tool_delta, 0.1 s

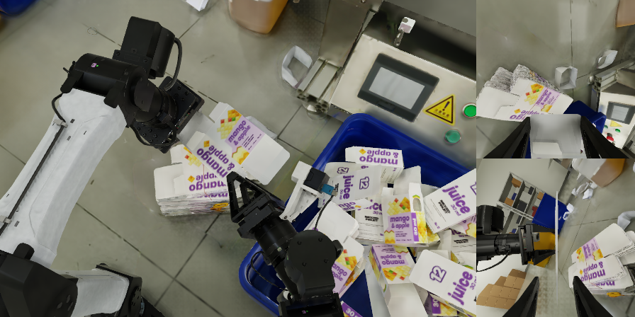R 3 575 257, -51 5 86, 41 89 19, 44. L -94 587 378, 28 90 34, 61 -44 66, 63. Camera 802, 0 89 46, 100 0 0

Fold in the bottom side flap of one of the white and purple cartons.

R500500500500500500456 L500500500500500500497
